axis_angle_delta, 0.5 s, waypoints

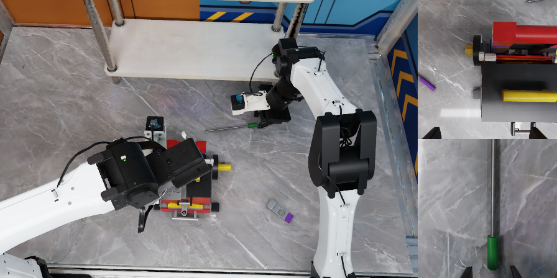R 430 -183 37, -6 31 -95, 98 17 -1, 31. L 205 50 189, 40 0 -91, 0 -100 0, 73. Camera -43 -40 890, 43 -1 -90, 2 -100 2

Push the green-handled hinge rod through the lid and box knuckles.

right position: 0.1 0.5 -2.1; rotation: -0.67 -0.46 -0.58 0.4; gripper: 3.3
left position: 0.0 0.0 0.0; rotation: 0.44 0.63 -0.64 0.3; gripper: 7.5
